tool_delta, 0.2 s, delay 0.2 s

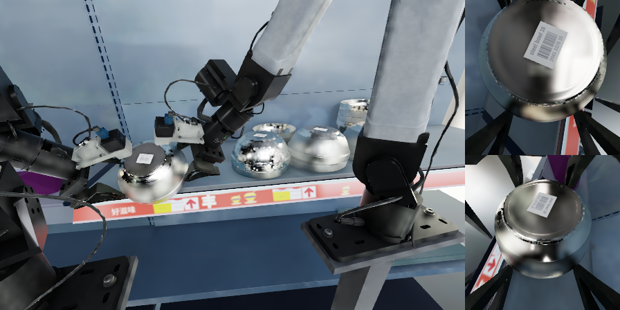R -121 191 404, -73 66 17, -29 -53 80, 92. L -261 208 366, 48 67 56, 27 50 -83, 91. Camera 244, -2 41 91, 100 5 0

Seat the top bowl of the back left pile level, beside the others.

R531528502515513514499 L529469496487516488501
